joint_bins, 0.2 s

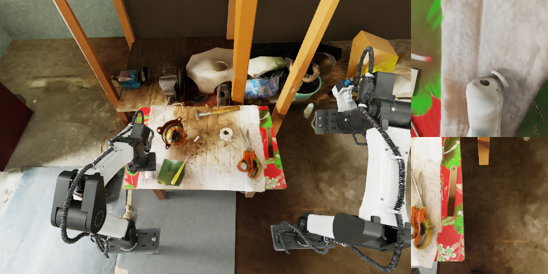R joints -13 76 98 -83 -6 -10, 277 -355 322, 50 0 -87, -2 -100 -1, 94. L joints -10 87 50 -45 -2 -14, 267 268 51, 14 1 -99, 6 -100 -1, 50. Camera -114 24 916, 51 0 -86, -2 -100 -2

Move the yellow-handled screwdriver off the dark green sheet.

128 128 128 128 128 128 255 128 128 128 127 128 128 137
